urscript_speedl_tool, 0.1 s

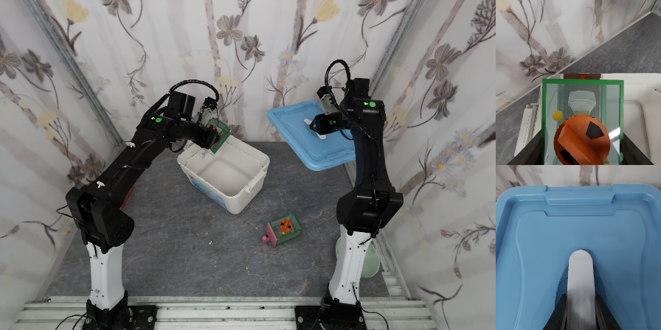R 245 513 605, -33 71 63, 91 7 40, 26. L -130 530 577, 39 68 63, 80 9 -59, 66. Camera 803, 0 77 63, 100 -1 0

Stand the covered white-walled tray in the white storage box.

speedl(in_tool([0.000, 0.000, 0.000, 0.00, 0.00, 0.00]), a=5) # right
rq_move(255) # right
speedl(in_tool([-0.120, 0.009, 0.173, -0.13, -0.63, -0.05]), a=5) # left
rq_move(120) # left
